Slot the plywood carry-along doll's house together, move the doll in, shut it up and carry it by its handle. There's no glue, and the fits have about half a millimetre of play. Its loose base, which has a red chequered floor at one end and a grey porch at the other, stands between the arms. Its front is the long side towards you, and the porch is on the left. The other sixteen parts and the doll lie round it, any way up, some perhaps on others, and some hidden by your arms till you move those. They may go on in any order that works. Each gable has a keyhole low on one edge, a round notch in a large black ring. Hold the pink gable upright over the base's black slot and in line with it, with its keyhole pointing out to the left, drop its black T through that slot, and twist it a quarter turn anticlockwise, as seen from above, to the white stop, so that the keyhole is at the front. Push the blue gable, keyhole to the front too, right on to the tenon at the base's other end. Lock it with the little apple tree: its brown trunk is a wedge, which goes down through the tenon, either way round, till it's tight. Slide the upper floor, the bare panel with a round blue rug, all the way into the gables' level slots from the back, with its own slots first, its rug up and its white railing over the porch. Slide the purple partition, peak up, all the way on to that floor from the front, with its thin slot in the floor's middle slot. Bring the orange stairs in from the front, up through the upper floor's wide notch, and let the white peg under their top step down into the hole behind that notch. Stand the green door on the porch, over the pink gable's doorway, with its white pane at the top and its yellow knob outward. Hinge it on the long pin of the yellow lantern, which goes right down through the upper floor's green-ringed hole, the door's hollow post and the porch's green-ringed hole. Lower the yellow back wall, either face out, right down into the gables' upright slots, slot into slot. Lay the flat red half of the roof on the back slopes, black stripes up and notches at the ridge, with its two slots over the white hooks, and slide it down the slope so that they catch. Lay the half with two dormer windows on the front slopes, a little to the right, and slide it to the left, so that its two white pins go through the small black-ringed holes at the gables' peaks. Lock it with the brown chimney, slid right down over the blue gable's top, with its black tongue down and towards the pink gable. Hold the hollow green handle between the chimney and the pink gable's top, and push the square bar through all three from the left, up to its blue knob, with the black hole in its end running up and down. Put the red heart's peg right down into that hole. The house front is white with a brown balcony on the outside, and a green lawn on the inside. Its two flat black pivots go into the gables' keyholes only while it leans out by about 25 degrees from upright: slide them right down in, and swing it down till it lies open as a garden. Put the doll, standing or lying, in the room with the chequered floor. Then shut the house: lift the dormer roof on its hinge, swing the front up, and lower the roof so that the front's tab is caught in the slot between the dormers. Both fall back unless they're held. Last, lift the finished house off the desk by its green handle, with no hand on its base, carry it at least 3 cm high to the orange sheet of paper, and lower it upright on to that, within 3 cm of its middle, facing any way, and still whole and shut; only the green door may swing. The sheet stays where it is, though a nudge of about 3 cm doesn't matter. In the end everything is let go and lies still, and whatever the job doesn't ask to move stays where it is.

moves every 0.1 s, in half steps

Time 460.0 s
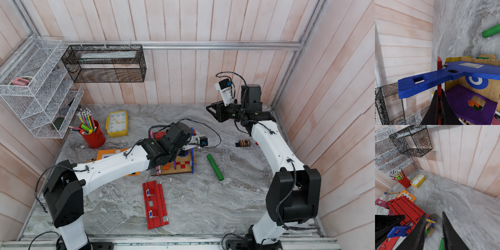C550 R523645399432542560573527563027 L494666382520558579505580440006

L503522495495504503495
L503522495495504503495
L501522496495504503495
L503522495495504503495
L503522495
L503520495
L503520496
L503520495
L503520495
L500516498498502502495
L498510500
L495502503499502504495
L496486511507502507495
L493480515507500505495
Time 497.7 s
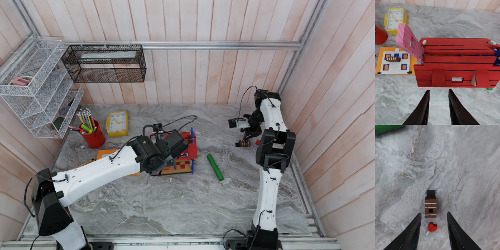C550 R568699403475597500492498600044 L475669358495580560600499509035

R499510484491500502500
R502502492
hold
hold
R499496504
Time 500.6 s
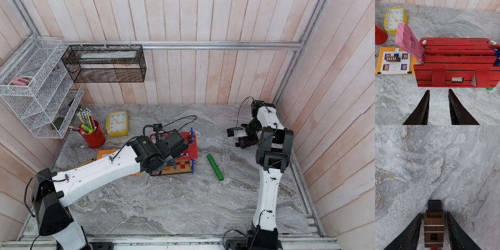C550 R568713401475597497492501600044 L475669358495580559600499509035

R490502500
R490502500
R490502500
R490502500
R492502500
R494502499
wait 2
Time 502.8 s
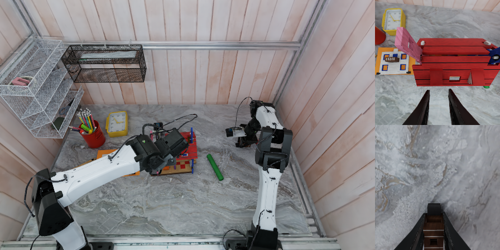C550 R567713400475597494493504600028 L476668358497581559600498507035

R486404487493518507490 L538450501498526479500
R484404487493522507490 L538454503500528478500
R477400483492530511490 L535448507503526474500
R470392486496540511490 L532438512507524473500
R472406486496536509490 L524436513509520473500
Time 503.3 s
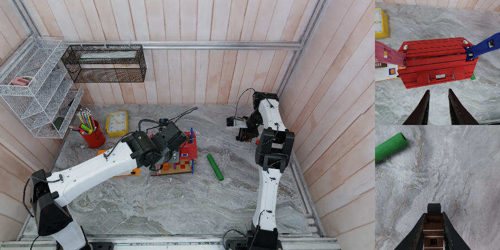C550 R564698400469595495510508599028 L483664359514582556599488493035

R466404487498540512490 L516438509511514478500
R464402489499544514490 L509444508510510482500
R462404486497550518490 L505454505509506485500
R459406482494552519490 L503458505509504487500
R458414477490552520490 L502460502509504487500
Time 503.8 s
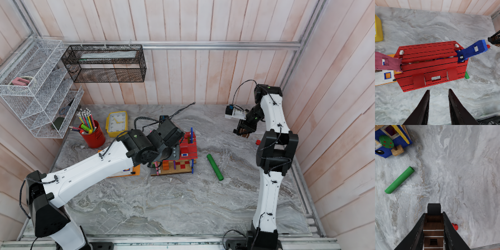C550 R559685399462593502533512594028 L485661360519580557598484489035

R456424475486552522490 L500460502506504489500
R456428477485552524490 L500462502506504489500
R456430477483552523490 L500464502506502489500
R456430477483552525490 L500466502506502491500
R455428479483550525490 L502476500505502493500
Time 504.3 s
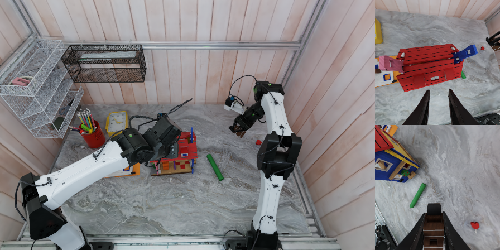C550 R551674394452587505560529575028 L485657360523578558597480487035

R455430479481548525490 L502490502
R457430481480548527490
R455434479478548526490 L500506502
R455434479478546526490 L500508500
R455434481477544526490 L500508500
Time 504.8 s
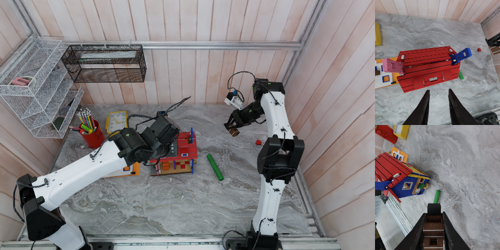C550 R544667391443582507572546552028 L485655360525576559597479486035

R456434483476544528490 L500508500
R456438483474542528490 L500508500
R457436481474542528490 L500508500
R457436481472540527490 L500508500
R457436481472538527490 L500508500
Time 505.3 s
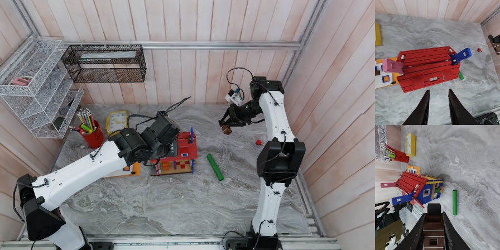C550 R536659387433574508574565519028 L485655360525576559597479486035

R458438486470538527490 L500508500
R458440486470536527490 L500508500
R458440486470536527490 L500506498
R458438486470534527490 L500506500
R460440486468534526490 L498506500
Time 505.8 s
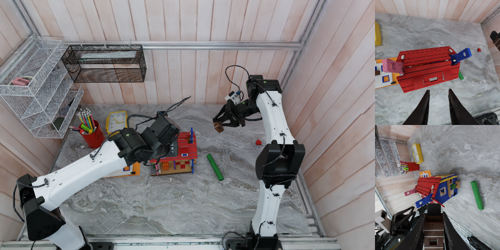C550 R528652384425566507564575485028 L485655360525576559597479486035

R462442488468532526490 L498506500
R462446488466530526490 L500506498
R462448488466530526490 L500504500
R461450490466528526490
R461450490467526524490
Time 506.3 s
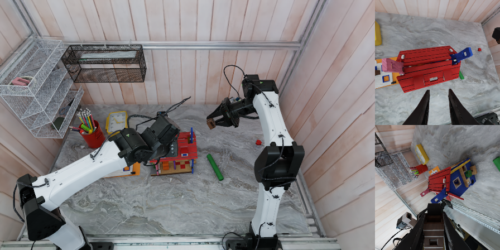C550 R521647382418557505548574453028 L485655360525577559597479486035

R461450492467524524490
R461454490467524524490
R464456489465524524490
R464456489465522524490
R463454493465520524490
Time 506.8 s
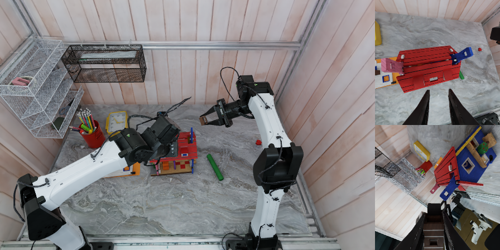C550 R514644379413548503531561427028 L485656360525577559597479486035

R463458493463518523490
R463462491463516521490
R465462489461516521490
R465464489462514519490
R466464487462514519490
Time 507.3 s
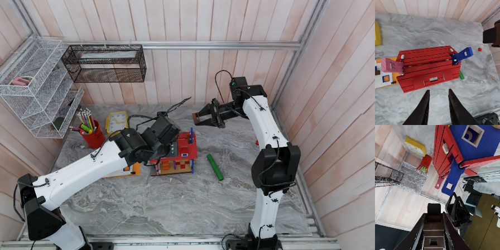C550 R507642378408540499517537409028 L485656360525577559597479486035

R466468487462512519490
R468472486462510519490
R472478488464508517490
R476486489464506517490
R485498493473504515490
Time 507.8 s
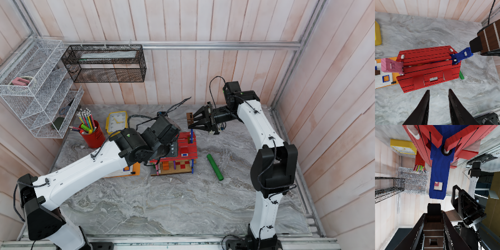C550 R501644375405531493509507401028 L485656360525577559597479486035

R495502497481502513490
R500502500490500510490
R502496502496500509490
R503504505499500506490
R506512509
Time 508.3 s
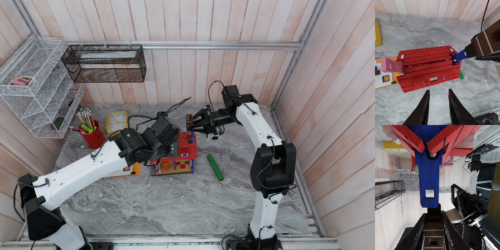C550 R500645374404527491509498400028 L485656360525577559597479486035

R508514512
R508518512
R508522512502502502490
R510520512
R508514512
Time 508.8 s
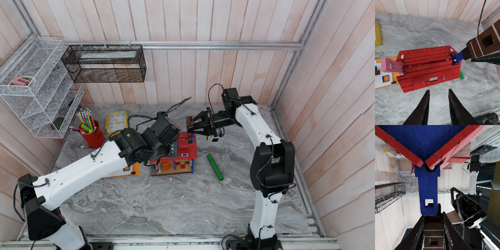C550 R501648374404527490509496400028 L485656360525577559597479486035

R507504514505502503490
R506502511505500503490
R506504511
R504502511
R504500511
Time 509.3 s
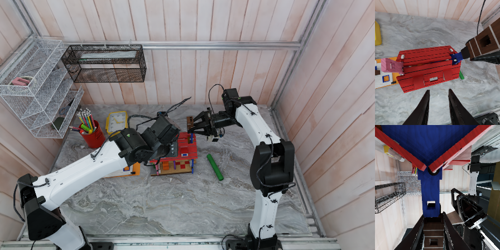C550 R501649375404527491509497400028 L485656360525577559597479486035

R504498509
R503496507
R501494504
R500496502
hold
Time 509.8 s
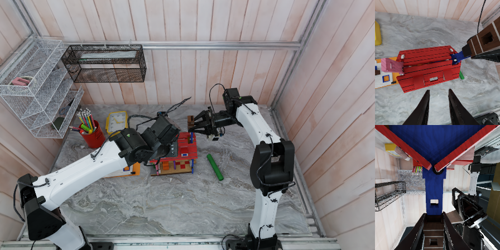C550 R502649376404526491509499400028 L485656360525577559597479486035

hold
hold
R497500504499502504490
R497500505498504508490
R498506500495504507490
R500508492493504505490
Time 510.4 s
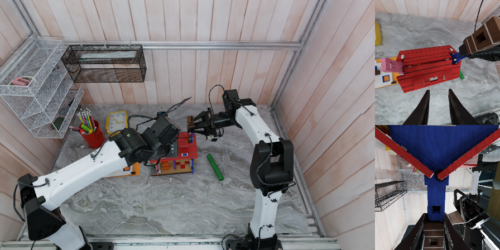C550 R501651377403523492508497400028 L485656360525577559597479486035

R502496490
R502490490
R502490490
R502490490
R502490488
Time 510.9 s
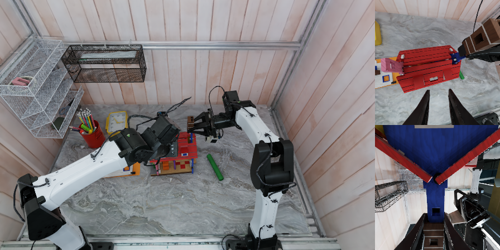C550 R501652377403521492507495400028 L485656360525577559597479486035

R502490488
R502492490
R501494494
hold
R500504500
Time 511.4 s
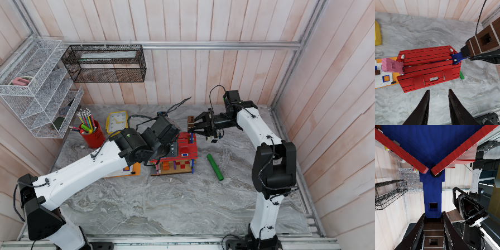C550 R501650376403521493507496400028 L485656360525577559597479486035

R500506500
hold
hold
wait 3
R500504500
R500510500
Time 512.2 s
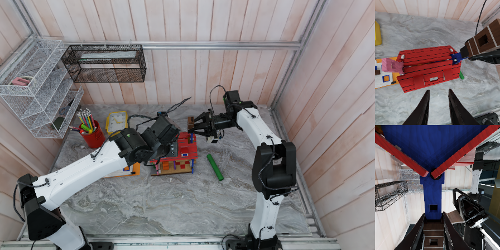C550 R502651376403523493506496400028 L485656360525577559597479486035

R500514502
R500514502502500498490
R499514504
R501516504
R502516502
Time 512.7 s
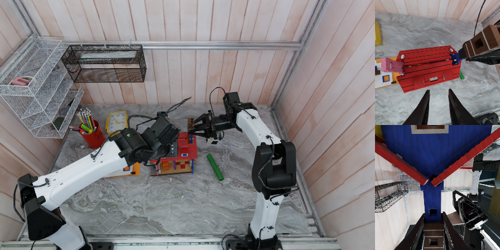C550 R502652376403523493506496400028 L485656360525577559597479486035

R500520502499500496490
R500520502
R500518502
R501518504
R501518504
R501518504
R501518504
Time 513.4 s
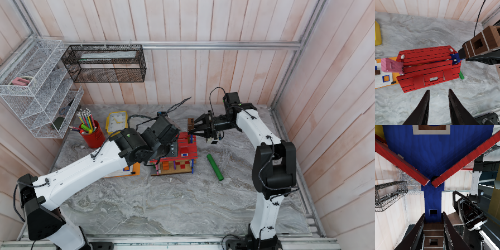C550 R502652376403523493506497400028 L485656360525577559597479486035

R502518502
R502516502
R500516502
R500514502
R500514502
R501512504
R500512502
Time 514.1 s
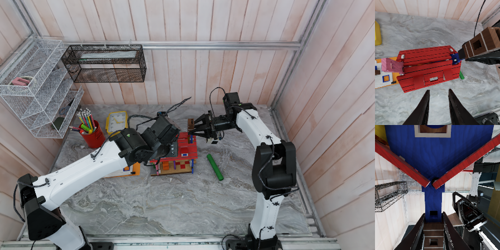C550 R502653376403523493506498400028 L485656360525577559597479486035

R500512502
R500510502
R502510502
R500508502
R500508502
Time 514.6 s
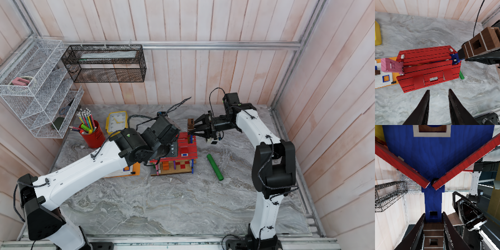C550 R501653376403522493507497400028 L485656360525577559597479486035

R500508502
R502508502
R502508502
R502508502
R502508502
R502508502
R500508502
R500508500
R500510502
R502514502500500498490
R500518502
R500522502
R500524502
R500528502
R502528502499502494490
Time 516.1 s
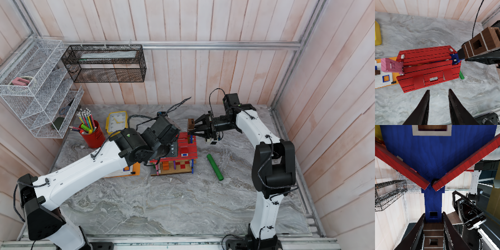C550 R502653376402520492507498400028 L485656360525577559597479486035

R502528502500502492490
R504528503500502492490
R502528502498502489490
R502528502498502491490
R502528502498502491490
R504528503498502489490
R504528503498502489490
R504528503498502491490
R502528502498502491490
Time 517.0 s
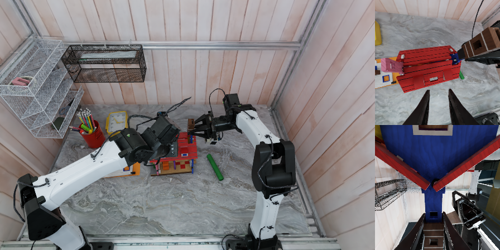C550 R502653376402519492508498400028 L485656360525577559597479486035

R502528502498502491490
R502528502498502491490
R504528503498502491490
R504526503498502491490
R504526503498502491490
R504524503498502491490
R504522503496502491490
R502520502496502491490
R502518502498502491490
R502516502498502491490
R504516503498502489490
R504514503498502489490
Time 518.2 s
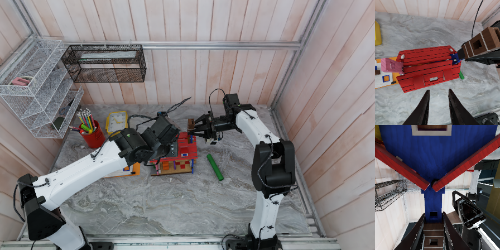C550 R502653376402519492508497400028 L485656360525577559597479486035

R504512503500502492490
R504510503500502492490
R504508503502502492490
R502508502502502492490
R502506502502502492490
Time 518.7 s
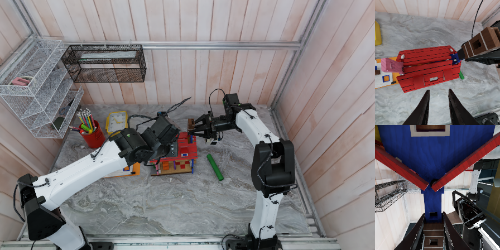C550 R502653376402520492508496400028 L485656360525577559597479486035

R502504502502502492490
R501504504504502493490
R499504504504502493490
R497504504504502493490
R498504502504502493490
R500504502504502493490
R502506502505502493490
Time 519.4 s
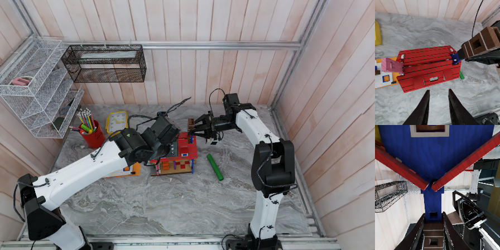C550 R502653376402520492507495400028 L485656360525577559597479486035

R502508502505502493490
R502514502505502493490
R502518502505502493490
R502524502505502493490
R502528502504502493490
R502528502504502491490
R502528502502502488490
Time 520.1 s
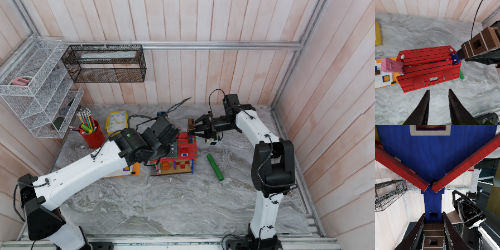C550 R501653376402518492508496400028 L485656360525577559597479486035

R502528502502502488490
R502528502502502488490
R502528502502504488490
R504528503502504488490
R502528502502502488490
R502528502502502488490
R504528503503502486490
R504528503503502486490
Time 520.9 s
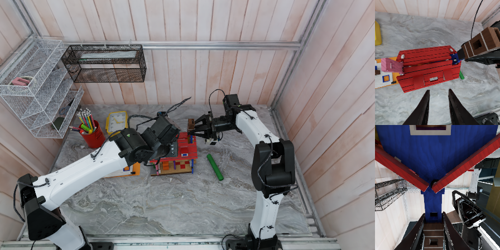C550 R501653376402518492508496400028 L485656360525577559597480486035

R502528502502502488490
R501528504500504488490
R501528504500504488490
R504524503500504488490
R504522503500504488490
